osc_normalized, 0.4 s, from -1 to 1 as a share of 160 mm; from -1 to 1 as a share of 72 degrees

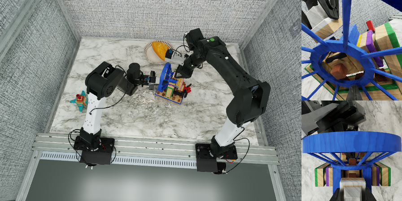R 324 -92 205, 12 42 -90, 95 -33 -3, 30. L 333 -45 113, -4 -100 -3, -86 5 -51, 0. Camera -173 11 865, 46 3 -89, 6 -100 0

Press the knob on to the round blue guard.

[0.006, 0.016, -0.010, 0.000, 0.000, 0.000, 1.00, 0.000, 0.000, 0.000, 0.000, 0.000, 0.000, 1.00]
